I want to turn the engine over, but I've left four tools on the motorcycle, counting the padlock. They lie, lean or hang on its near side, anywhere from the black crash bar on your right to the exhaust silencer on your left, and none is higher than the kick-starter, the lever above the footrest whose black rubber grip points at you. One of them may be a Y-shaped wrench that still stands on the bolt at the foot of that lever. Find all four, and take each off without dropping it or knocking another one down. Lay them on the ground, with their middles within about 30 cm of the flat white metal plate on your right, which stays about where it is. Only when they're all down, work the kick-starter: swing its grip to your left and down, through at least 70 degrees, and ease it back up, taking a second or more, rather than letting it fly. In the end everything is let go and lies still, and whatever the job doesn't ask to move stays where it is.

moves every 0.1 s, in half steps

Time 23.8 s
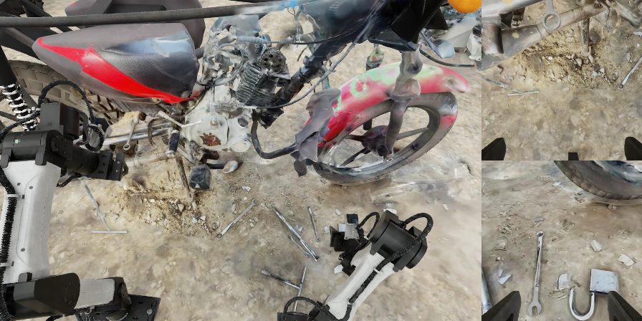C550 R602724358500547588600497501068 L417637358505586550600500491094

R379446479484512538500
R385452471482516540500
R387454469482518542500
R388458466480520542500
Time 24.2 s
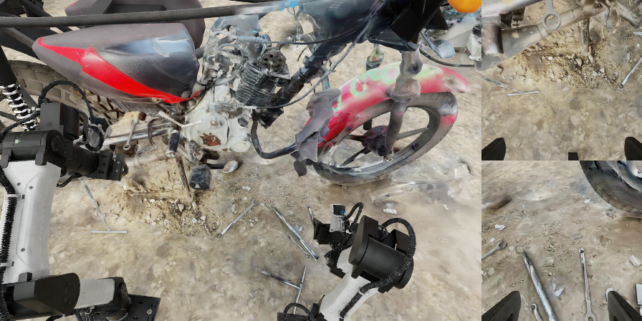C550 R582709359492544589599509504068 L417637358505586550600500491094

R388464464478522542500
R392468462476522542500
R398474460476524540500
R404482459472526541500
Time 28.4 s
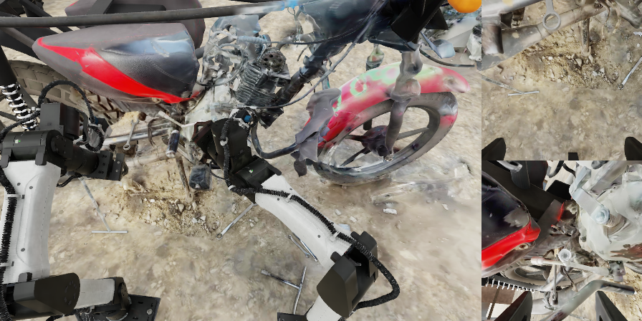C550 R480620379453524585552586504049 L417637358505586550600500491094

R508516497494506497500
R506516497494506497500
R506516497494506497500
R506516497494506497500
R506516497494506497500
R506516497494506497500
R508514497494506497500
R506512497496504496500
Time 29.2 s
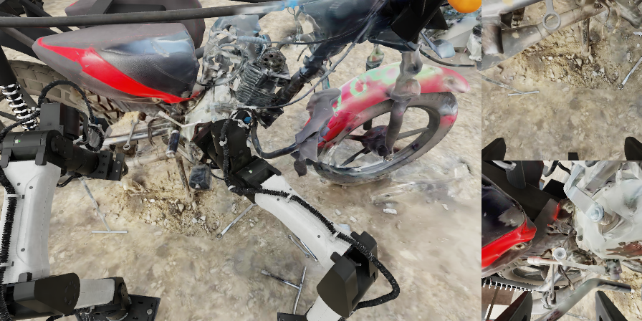C550 R480621379454526585552585502049 L417637358505586550600500491094

R506508499
R504504500
R504504500
R504504500
R499500510
R492494519498504498500
R487498533498506498500
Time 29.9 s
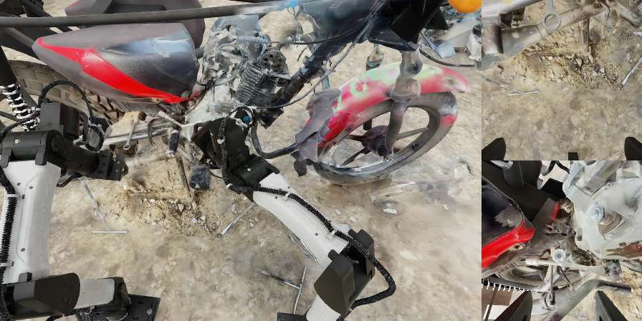C550 R479621381455527585553585501049 L417637358505586550600500491094

R486504540498506498500
R488514541498506498494
R488518545498506498494
R490514541500506498495
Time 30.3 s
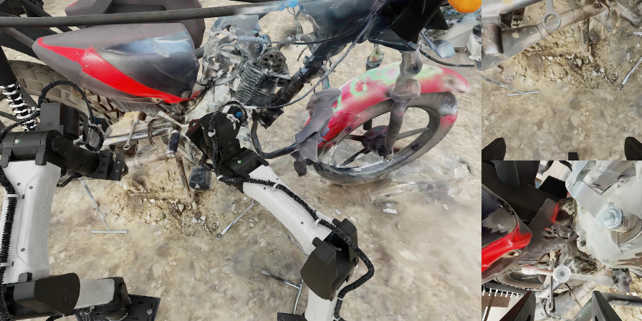C550 R474623386455528585553585500043 L417637358505586550600500491094

R494508539500506498500
R501504532500506498500
R505500530502506500500
R510500523502506500500
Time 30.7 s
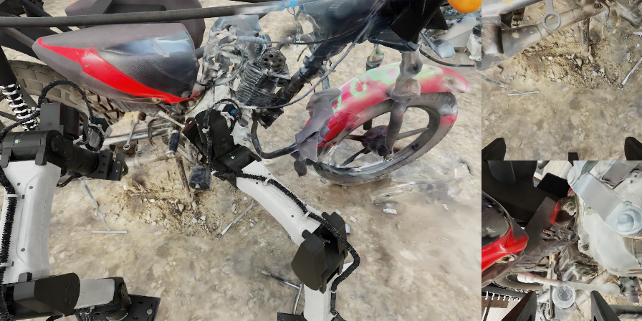C550 R471625390456529585553585499042 L417637358505586550600500491094

R514500519500506500500
R514496517502506500460
R515494513502506500460
R515496513502506500480
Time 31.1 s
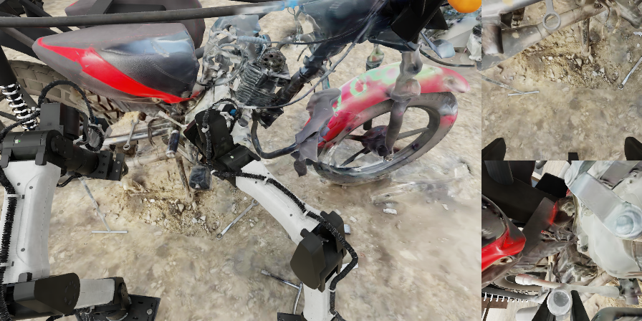C550 R471625390456529585553585499012 L417637358505586550600500491094

R515496513502506500489
R515496513502506500489
R515496513502506500489
R515496513
R515496513
R515484511504506502490
R515472509506504503490
R515460507509504505490
R516450504511504507490
R518432502513504509490
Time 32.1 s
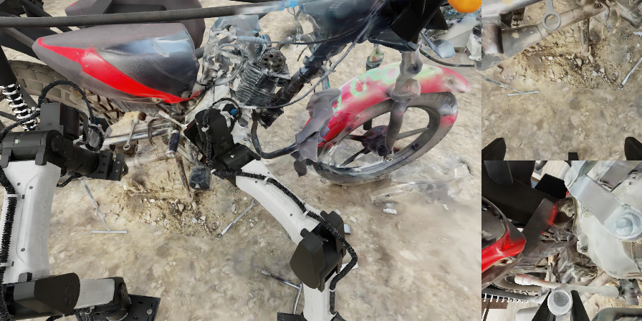C550 R471625390456529585553585499012 L417637358505586550600500491094

R520418498515504511490
R529404491519506512490
R535398485521506514490
R551412465517504510490
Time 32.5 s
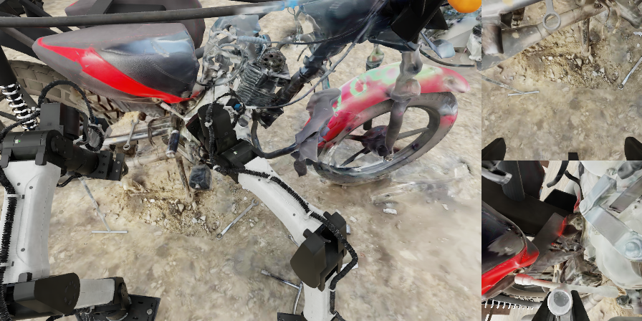C550 R474620392458526587551586499012 L417637358505586550600500491094

R569408445517504510490
R588412429515504511490
R593420423515504511490
R569436439513502509490
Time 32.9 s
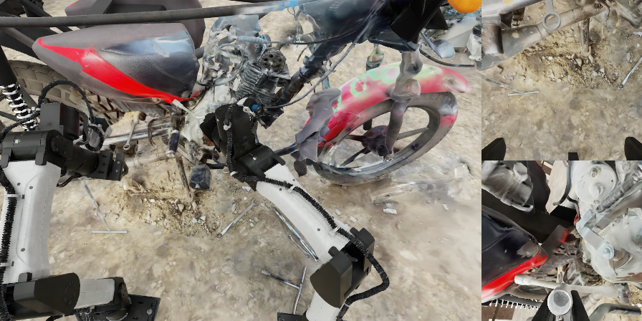C550 R486612384460523589550587500012 L417637358505586550600500491094

R559458440511502507490
R554474439509500505490
R559488426506500503490
R561476422511500505490
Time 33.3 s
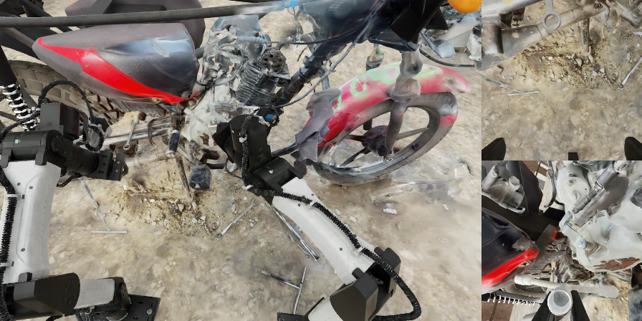C550 R493615377462525589551586498012 L417637358505586550600500491094

R546462435513498507490
R539464442513498507490
R533472451511498507490
R532486453509498505490
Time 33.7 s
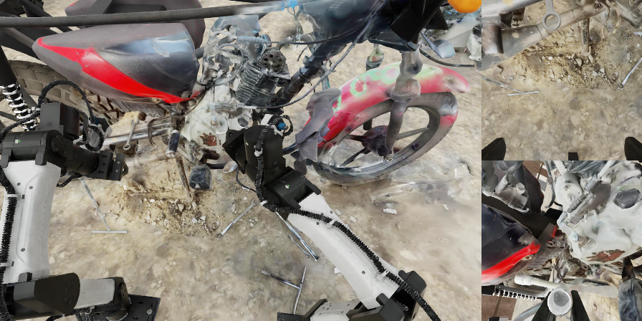C550 R499614369462524589550587499012 L417637358505586550600500491094

R530482457509498505490
R526476461511498505490
R523476466511498505490
R519478468509498505490
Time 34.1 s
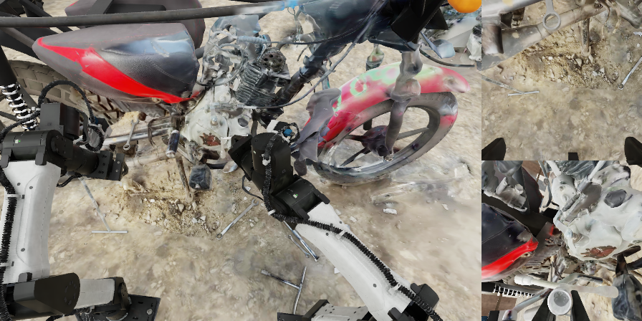C550 R502614365462523590550587499012 L417637358505586550600500491094

R517480470509498505490
R519480468509498505490
R519482468508498503490
R517480470509498505490
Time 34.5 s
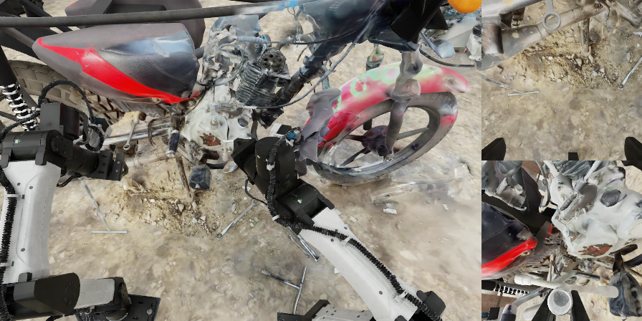C550 R504615363462523590550587499012 L417637358505586550600500491094

R514480477509498505490
R510482481508498503490
R508482483508498503490
R508480483508498503490
R508480483508498503490
R508480483508498503490
R508480483508498503490
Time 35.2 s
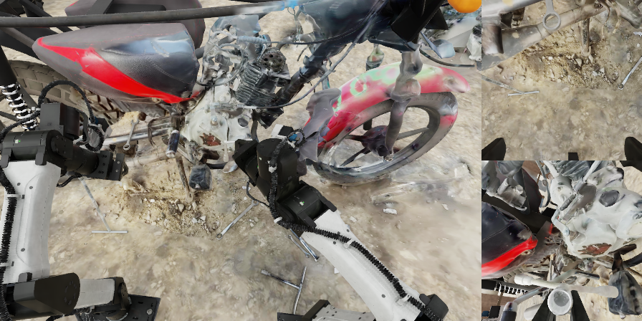C550 R505615362462523590550587499012 L417637358505586550600500491094

R508480483508498503490
R507478485508498503490
R503480492506498503490
R498488498
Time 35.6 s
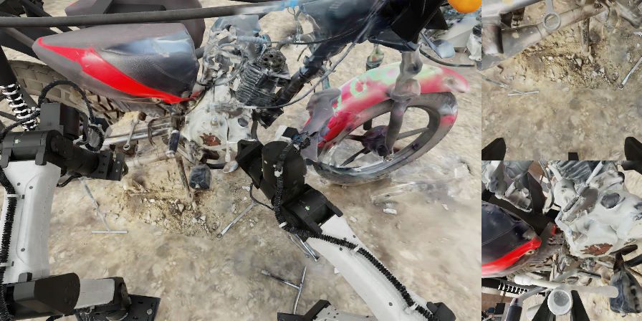C550 R506613360462521590549587501012 L417637358505586550600500491094

R496494500
R494494501
R494494501
R496494500
R496494500
R494494501
R494494501
R496494500
R496494500
R496494500
R494494501
R494494501
R496494500
R496494500
R507510487498496498490
R520524474493494495490
R532542457489492491490
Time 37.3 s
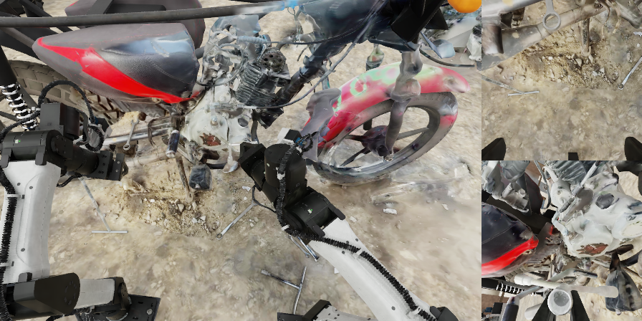C550 R509615358463522590549587500012 L417637358505586550600500491094

R539554446485490487490
R536564440480488484490
R535572442476486482490
R535580442472484481490
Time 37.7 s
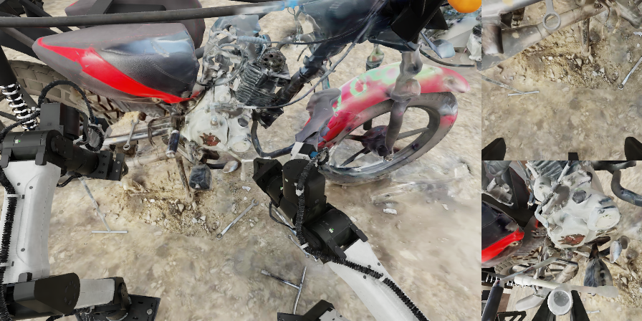C550 R517621350462529588554584496012 L417637358505586550600500491094

R537584442472484481490
R522570456476486484490
R522570456475484486490
R526572455475482486490
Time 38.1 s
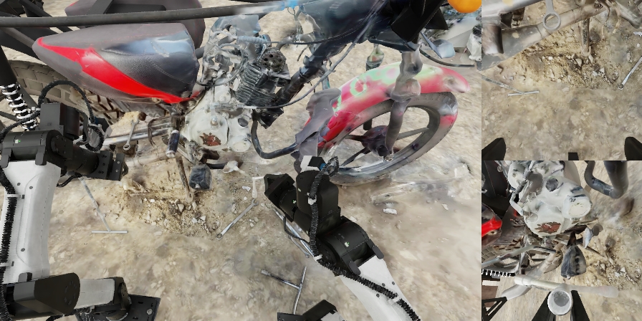C550 R524629344462539584560580490012 L417637358505586550600500491094

R537582450472482485490
R524568456477482486490
R520566456475480488490
R524570456473478489490
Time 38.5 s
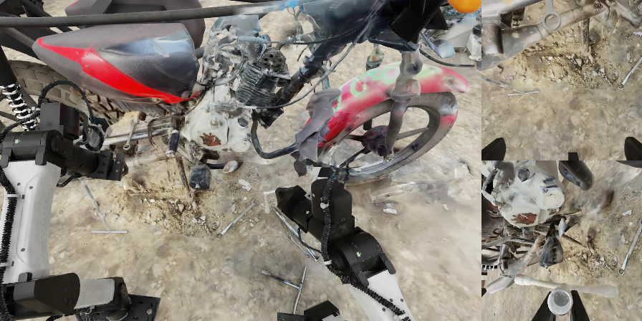C550 R532637339463548579565575485012 L417637358505586550600500491094

R538582452469478487490
R520568456473478491490
R516566454473474491490
R520570454473472493490
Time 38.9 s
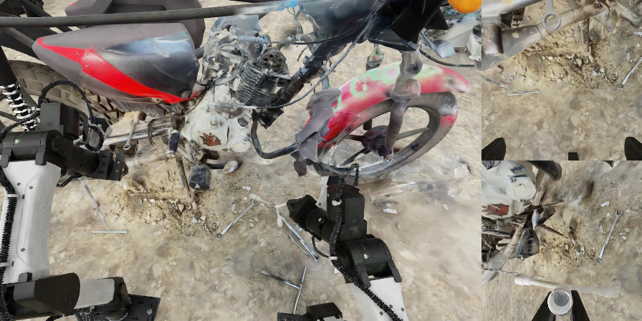C550 R540645335464558573570569480012 L417637358505586550600500491094

R530574453471474493490
R533578451469472493490
R527578449467468495490
R525578451468466497490
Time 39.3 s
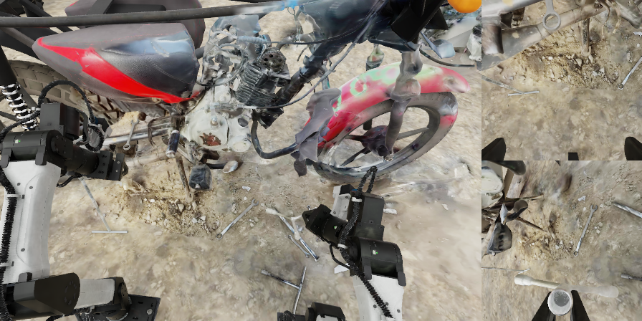C550 R552653331468567567576561475012 L417637358505586550600500491094

R526582455464466499490
R526582455464464501490
R528578455466466501490
R506556459474470506490
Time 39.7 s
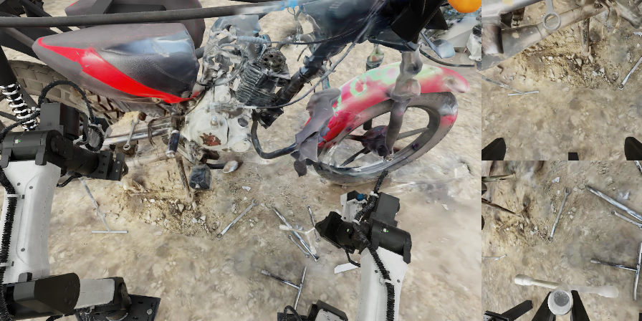C550 R562665328468579552581551472012 L417637358505586550600500491094

R506552461475470508490
R512552461475472508490
R528564461469476509490
R515548464473480511490
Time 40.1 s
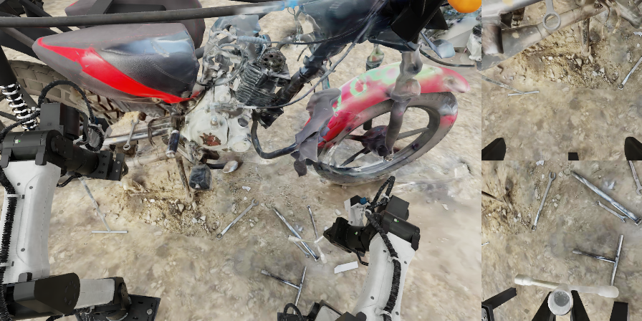C550 R570673326467584543585546475012 L417637358505586550600500491094

R517548464473480509490 L488506503502500500500
R521548464473478507490 L479510508506498501500
R535560463467480507490 L469516511508498501500
R521546468471484509490 L479508512510500501500
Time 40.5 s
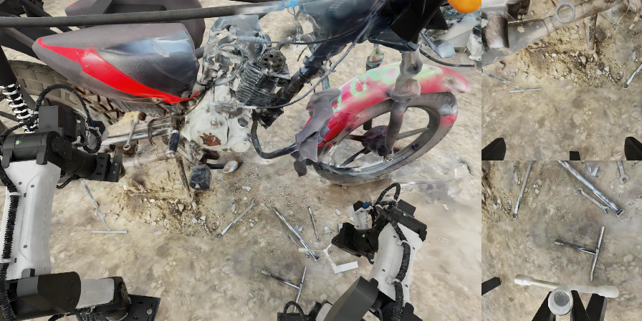C550 R578682324468589531589540477012 L413641358503587549600500494094

R523540472473482507490 L469504517518502502500
R532538477474482504490 L460504520524502502500
R546548478470482503490 L446512523528500503500
R532536479476486504490 L462504524526504504500
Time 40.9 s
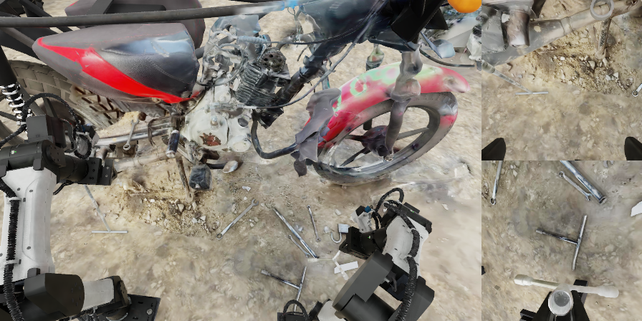C550 R586690322469593519591535479012 L406645359500585553600501498094

R534536481476486502490 L461502532529506505500
R540538482476484502490 L453502537531506505500
R552548481472484503490 L439510536533502505500
R536540480474486506490 L457502532529504505500
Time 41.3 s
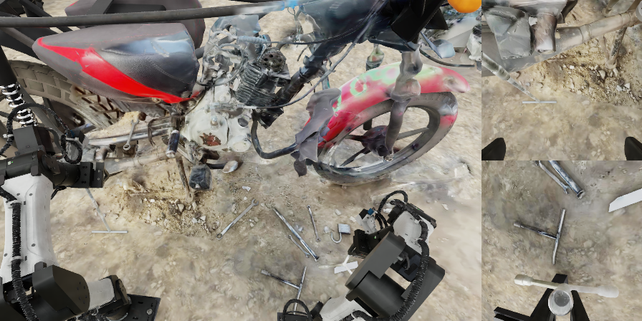C550 R595697321473596509594529482012 L397650361498581559600501501094

R534540479474486504490 L465494531529506507491
R538540478472486505490 L467488531531508507491
R550550477468484503490 L458494528529504507495
R534540477473488507490 L468492523525504506500
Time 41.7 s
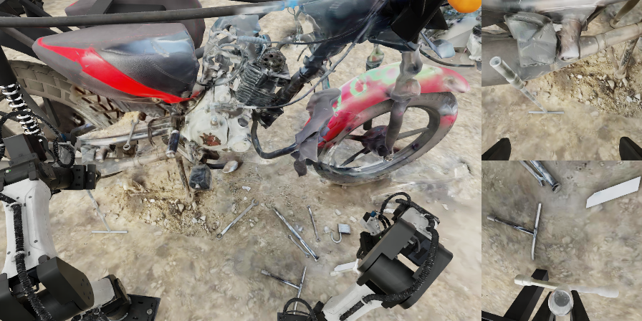C550 R605704321477597498596522485012 L390653364496576565600502503086

R532540473473488507490 L478486524523506506481
R535542471471486507490 L482486524521506506481
R547552471466484505490 L480492520518506504490
R529544471471488507490 L486494517516506504500
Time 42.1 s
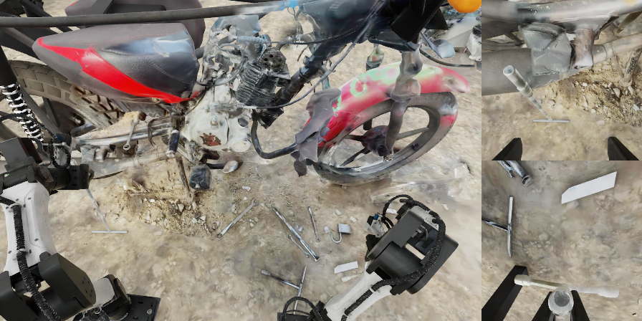C550 R614711320482598489598517489012 L387653366495571570600504503068

R529542467469488507490 L480498518516504504485
R533542465467486507490 L474502521516504504485
R547552463465484507490 L466506521518502504491
R526544461469488509490 L472502521516504504500
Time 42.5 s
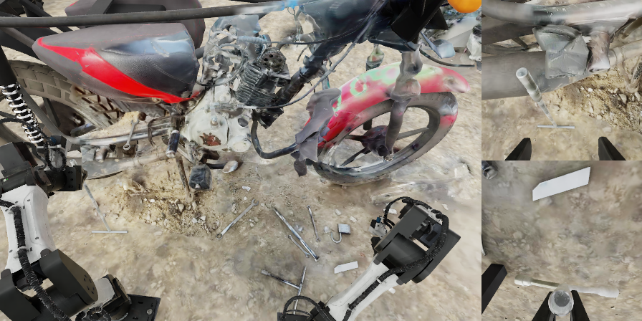C550 R624718320488597480599511493012 L383655366493568573600505505053

R524544458467488509490 L468508525516504504500
R528544457465486509490 L461510530518504504500
R542554458463484508490 L451514531520502504500
R524546458465488509490 L462510526518502504500
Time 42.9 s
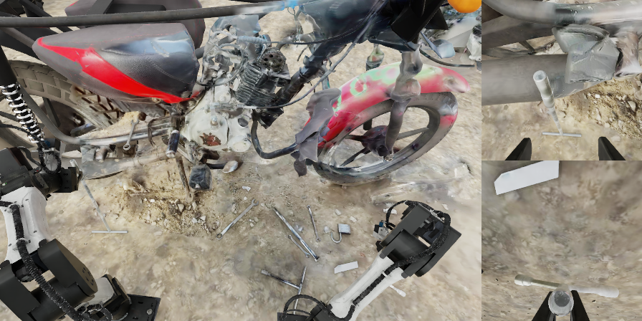C550 R632724319493596472600507498012 L378658368492565576600505506053

R522544452465488509490 L472502525519504506500
R527544451463486510490 L478494522519506506500
R539554450461484508490 L476496522517504506500
R521546450463488512490 L480500518513504505500
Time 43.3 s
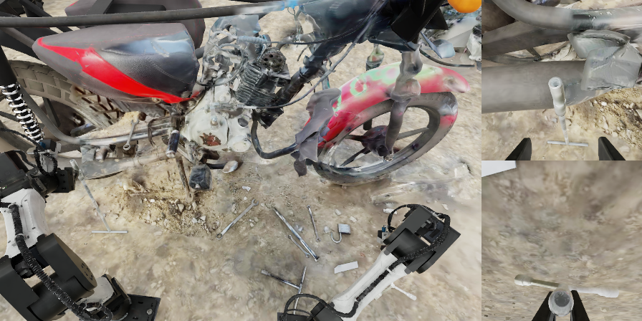C550 R643732317500592462600501503012 L373659370490560579599506508053

R511554449465490513490 L489500515510504503500
R508558453467492515490 L495496511508504501500
R510564455467492517490 L497496508506504501500
R500558456469494517490 L499498508506504501500
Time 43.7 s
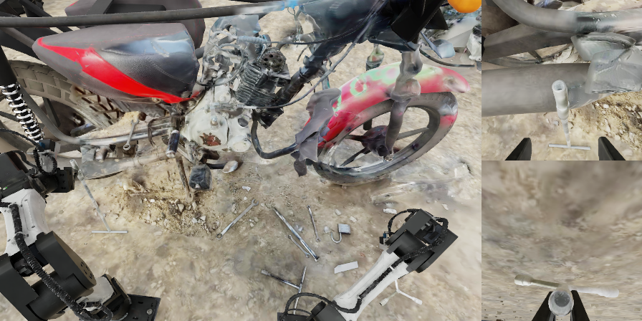C550 R649740315503590456600500506012 L372659371490559580599507508053

R486550455474496519490 L499498508506504501500
R478542458476498520490 L497498508506504501500
R474540462478500520490 L499498506506504499500
R472538464478500522490 L499500506504504500500
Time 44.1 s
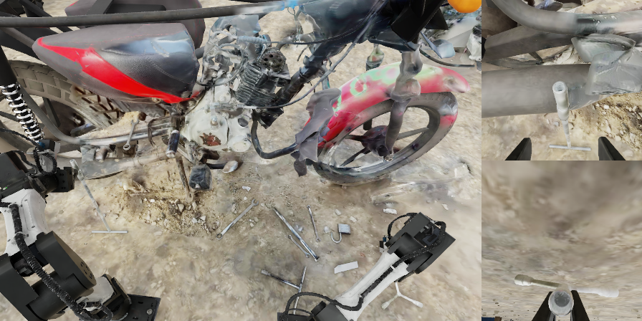C550 R653747314503588453600500506012 L372659371490559580599507508053

R466534461478500522490 L499500506504504500500
R464528461480500522490 L499500506504504500500
R460524460478500522490 L499498506504504502500
R462526461478500522490 L499498506504504502500
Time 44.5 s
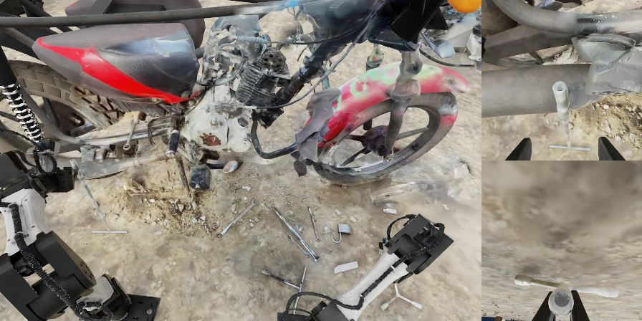C550 R653749314502588452600501506012 L372659371490559580599507508053

R462530463478500522490 L499498506504504502500
R458528462478500524490 L499498506504504502500
R456526462480500522490 L499500506504504502500
R456526460480500522490 L499498506504504500500
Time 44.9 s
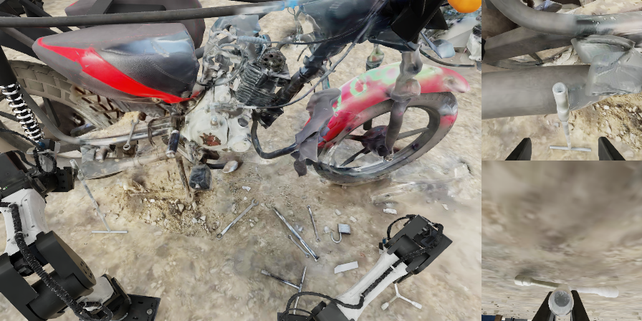C550 R654750314502587451600501506012 L372659371490558581599507507053

R456524460480500522490 L498500504
R456524462480500522490
R456524462482500522490
R456524460482500522490
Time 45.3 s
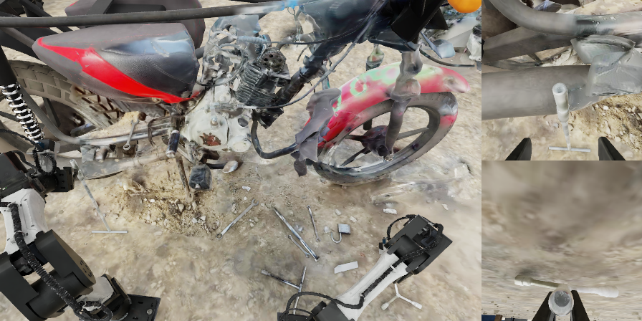C550 R654750314502587451600501506012 L372659372491558581600507506053

R456524460482500522490
R456524462480500522490
R456524462480500522490
R456524462482500522490
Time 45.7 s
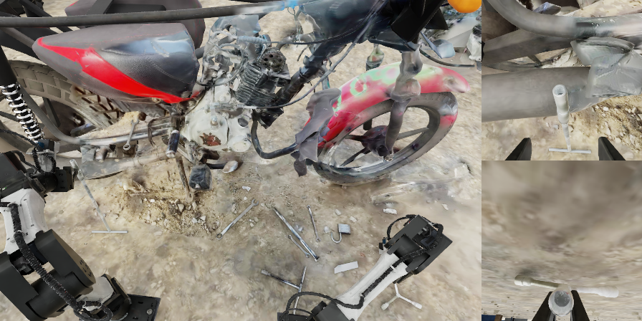C550 R654750314502587451600501506012 L372659372491557582600507506053

R456524462482500522490
R456524462482500522490
R456524462482500522490
R456524462482500522490
R456524462482500522490
R456522464482500522490
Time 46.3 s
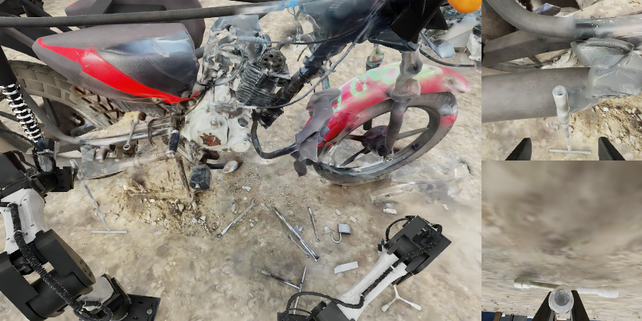C550 R653752312500586449600503506012 L372659372491557582600507506053

R461512470486500519490
R468500477489502515490
R470494485493502515490
R470494485493502515490
R470498485493502515490
R470500485493502515490
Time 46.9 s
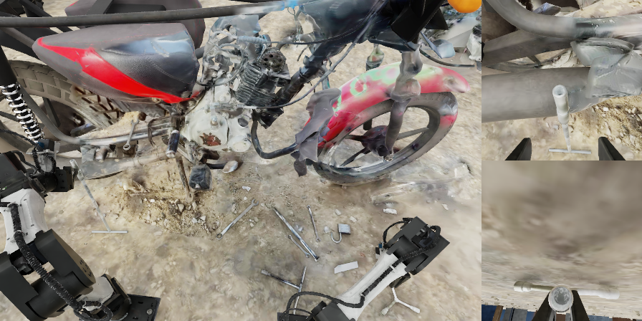C550 R652754311500584446600505507012 L372659372491557582600507506053

R470500485493502515530
R470500485493502515530
R471498487493502515523
R475494490495502513500
